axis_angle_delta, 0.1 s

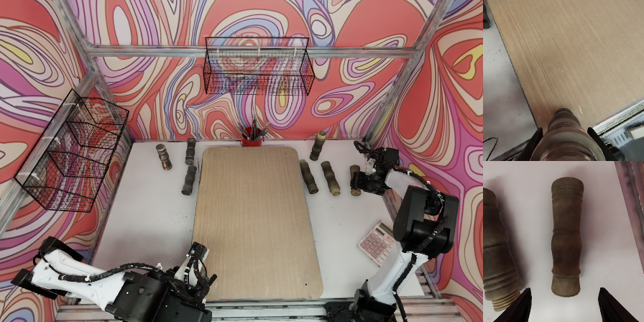R 430 -425 65, 44 -3 -90, -24 -97 -9, 67. L 65 165 203, 55 -29 -78, -44 -90 1, 41. Camera -112 61 894, 63 -2 -78, -2 -100 1

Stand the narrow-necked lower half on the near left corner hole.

right position: 0.0 0.0 0.0; gripper: 6.6
left position: -0.3 0.0 -1.1; rotation: 0.28 0.44 -0.86 5.7; gripper: 3.8
